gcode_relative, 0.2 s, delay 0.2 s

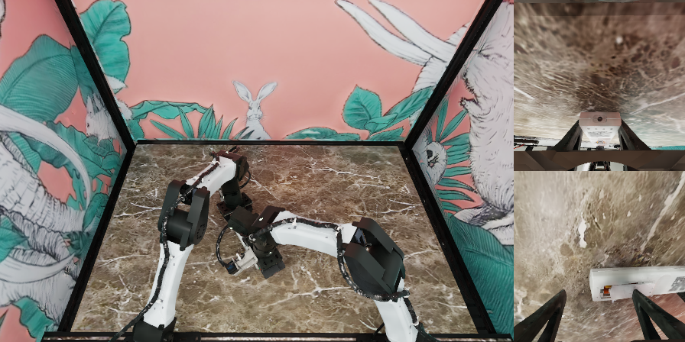R 234 44 36, 7 3 -100, 85 52 8, 89. L 364 120 17, -33 -16 -93, 51 -86 -3, 48. Camera -109 61 881, 63 0 -78, 1 -100 0

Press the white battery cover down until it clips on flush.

T1 G91 G1 X-7.5 Y-5.8 Z-6.9 A-0.9 B1.0 C0.1 S88.3
T2 G91 G1 X0.0 Y0.0 Z0.0 A0.0 B0.0 C0.0 S29.9
